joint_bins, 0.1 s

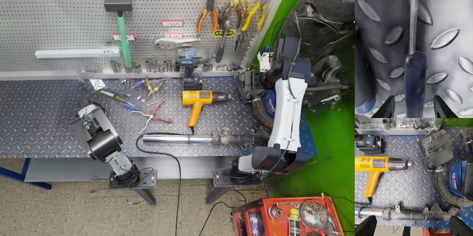R joints -12 78 99 -83 -6 -11, 282 -273 321, 48 0 -88, 1 -100 0, 92. L joints 34 92 46 -38 -8 35, 207 402 21, 0 17 -99, 0 -99 -17, 50. Camera -196 45 949, 47 -2 -88, -2 -100 1

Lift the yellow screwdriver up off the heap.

128 128 128 128 128 128 255 127 118 127 128 127 127 139
